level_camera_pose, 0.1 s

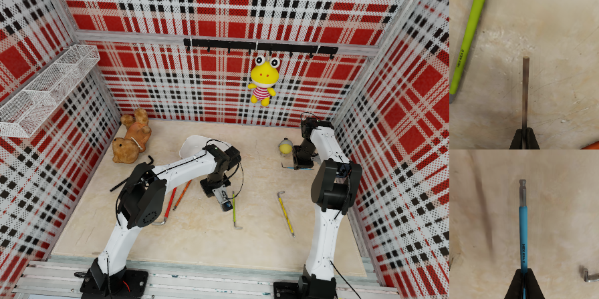R 343 738 499, -1 100 -1, -6 -1 -100, 5. L -17 753 373, -2 100 -2, -88 -3 -47, 3. Camera 802, 2 78 63, 100 -3 0
R586685375499600499494499400005 L496688343498600498412497453003

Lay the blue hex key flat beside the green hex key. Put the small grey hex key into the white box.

R586683374500600500493500400000 L496678343500600500412500453000
